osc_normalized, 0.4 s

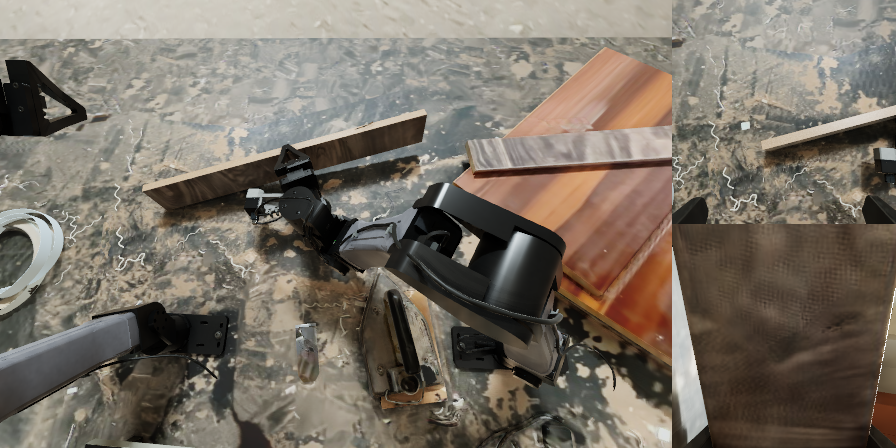R 344 107 57, 90 38 -22, 20 10 97, 76. L 266 359 307, 48 0 -88, 2 -100 1, 92. Camera 61 -12 566, 29 4 -96, 4 -100 -3

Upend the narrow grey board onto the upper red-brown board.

[0.005, -0.009, -0.068, -0.048, -0.103, -0.012, 0.25, 0.000, 0.000, 0.000, 0.000, 0.000, 0.000, -1.00]
